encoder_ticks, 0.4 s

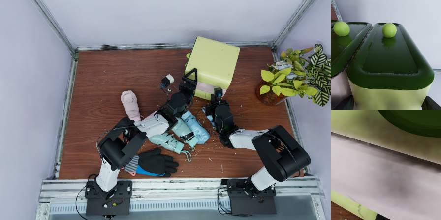R joints 28 102 30 49 23 6, 401 -170 79, 93 4 -36, 7 -100 6, 0. L joints -45 121 68 52 -19 -91, 447 -68 191, 90 -45 -1, 2 1 100, 73. Camera 15 45 927, 35 1 -93, -1 -100 -2
2366,3203,2389,2606,2313,2112,0,1531,3421,2819,2639,1834,1011,73

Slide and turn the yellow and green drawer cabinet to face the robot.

2240,3264,2513,2657,2029,2044,0,1476,3516,2977,2572,1443,1019,53
